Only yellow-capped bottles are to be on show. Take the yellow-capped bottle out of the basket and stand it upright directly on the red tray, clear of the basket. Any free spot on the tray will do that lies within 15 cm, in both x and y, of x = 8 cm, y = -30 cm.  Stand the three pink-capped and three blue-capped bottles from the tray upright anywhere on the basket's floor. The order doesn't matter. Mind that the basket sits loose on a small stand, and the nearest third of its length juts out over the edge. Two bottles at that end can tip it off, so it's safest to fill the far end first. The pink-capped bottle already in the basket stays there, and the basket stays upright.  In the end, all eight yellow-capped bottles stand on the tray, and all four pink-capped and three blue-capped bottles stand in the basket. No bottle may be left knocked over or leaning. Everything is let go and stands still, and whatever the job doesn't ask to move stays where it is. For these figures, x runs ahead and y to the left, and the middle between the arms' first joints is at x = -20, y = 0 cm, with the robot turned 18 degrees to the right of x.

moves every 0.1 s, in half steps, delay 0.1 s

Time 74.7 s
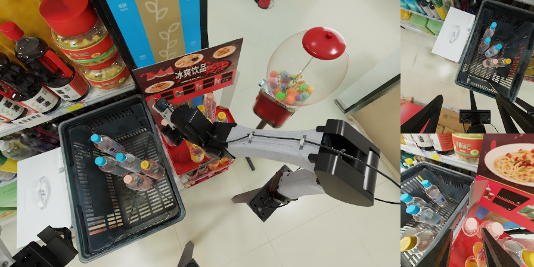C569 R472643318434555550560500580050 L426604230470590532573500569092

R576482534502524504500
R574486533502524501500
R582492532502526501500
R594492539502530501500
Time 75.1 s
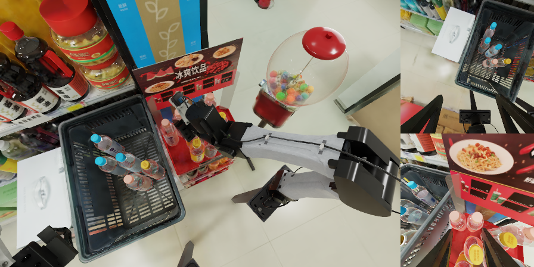C569 R483642322440555558569500572050 L426604230470590532573500569092

R576490531502526501500
R574492533502526501500
R582498535502528501500
R595502541500534500500
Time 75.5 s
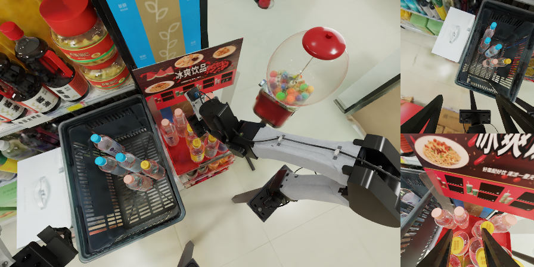C569 R495643327448555565578500563050 L426604230470590532573500569092

R573498531502526501500
R563502535502524501500
R558508536502522501500
R556508539502522501500
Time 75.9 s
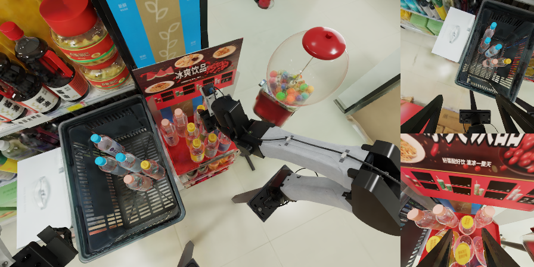C569 R505645333457555571585500552050 L426604230470590532573500569092

R547508534502520501500
R541510529500516500500
R532510521500514500500
R524510518500510500500
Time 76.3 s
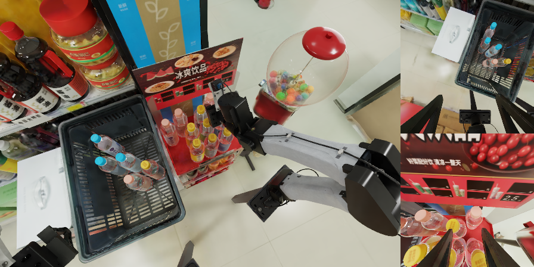C569 R511646338463554575590500545050 L426604230470590532573500569092

R515510517500508500500
R515510517499508497500
R513510516499506497500
R513506520502508501500
